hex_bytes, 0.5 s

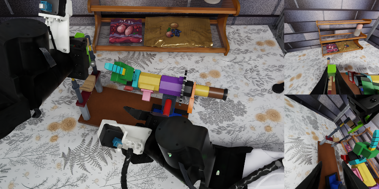R -32 438 248, -66 32 68, 36 -65 66, 50. L -131 330 380, 22 28 93, 97 -1 -23, 17. Camera 590, 1 81 59, 100 -1 0

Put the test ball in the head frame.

8008008008008008007AB7E27B080A800800800FEE
